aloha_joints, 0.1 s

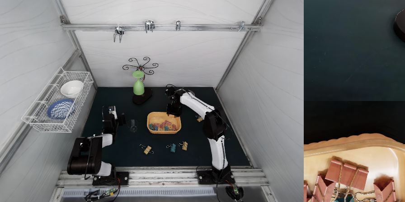R joints 30 124 111 -71 -2 43, 381 -79 101, 6 7 -100, -22 -97 -8, 39. L joints 1 83 23 35 -2 -5, 382 319 102, 91 5 -42, 8 -99 7, 88. Camera -133 78 880, 64 -1 -77, -1 -100 1
[0.017, 1.447, 0.402, 0.608, -0.033, -0.089, 1.00, 0.519, 2.168, 1.935, -1.242, -0.032, 0.755, 0.45]

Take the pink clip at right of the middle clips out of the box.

[0.017, 1.447, 0.402, 0.608, -0.033, -0.089, 1.00, 0.614, 2.298, 2.160, -1.433, -0.010, 1.173, 0.45]
